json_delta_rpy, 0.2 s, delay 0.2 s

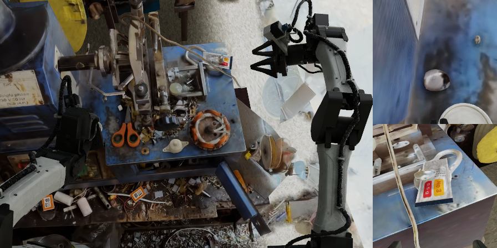R 552 -218 60, 14 92 -37, 96 -22 -17, 57. L 350 263 46, 65 11 -75, 18 -98 0, 2. Camera -10 6 904, 39 -2 -92, -3 -100 1

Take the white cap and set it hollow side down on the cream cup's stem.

{"right": {"position": {"x": -13.4, "y": 15.4, "z": 20.3}, "rotation": {"roll": 0.4, "pitch": 7.7, "yaw": -2.1}, "grip": 0.60}, "left": {"position": {"x": -7.0, "y": -19.3, "z": 24.8}, "rotation": {"roll": -2.2, "pitch": -7.8, "yaw": -1.7}, "grip": 0.00}}
